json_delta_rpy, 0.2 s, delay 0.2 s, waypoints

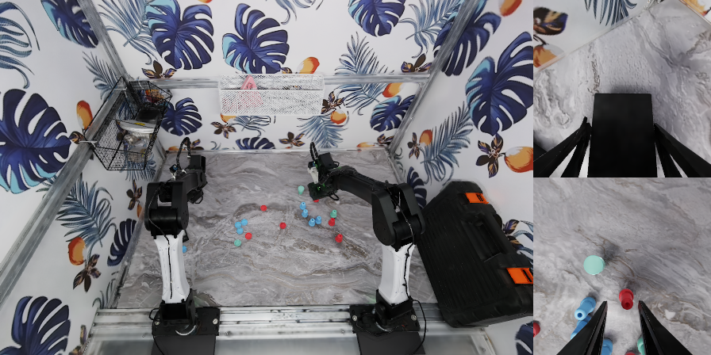R 452 -154 57, 38 12 -92, 31 -95 0, 41. L 507 397 24, 36 50 -79, 81 -58 1, 83. Camera -130 45 881, 63 0 -77, -1 -100 -2

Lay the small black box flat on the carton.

{"right": {"position": {"x": 2.3, "y": -5.2, "z": 4.4}, "rotation": {"roll": 1.0, "pitch": -2.1, "yaw": -0.5}, "grip": 0.43}, "left": {"position": {"x": -0.7, "y": 0.0, "z": -1.3}, "rotation": {"roll": -0.2, "pitch": 0.1, "yaw": -0.5}}}
